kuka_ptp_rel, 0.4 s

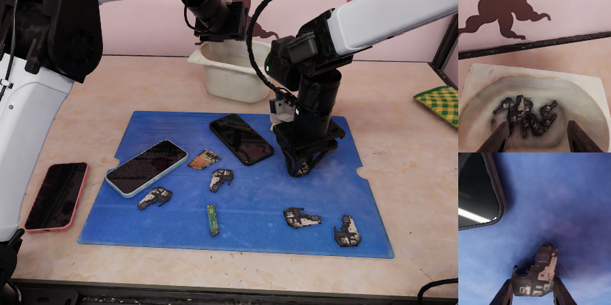R joints 34 108 70 -52 0 9, 275 -121 22, 0 0 -100, 42 -91 0, 37. L joints -26 137 126 -32 1 -14, 571 16 142, 65 -33 -69, -30 -94 18, 54. Camera -154 -1 445, 74 3 -68, 4 -100 0

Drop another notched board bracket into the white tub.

R: PTP_REL {A1 0.05, A2 -1.26, A3 3.15, A4 -4.27, A5 0.00, A6 0.05}
R: GRIP(0.0)
L: GRIP(54.6)
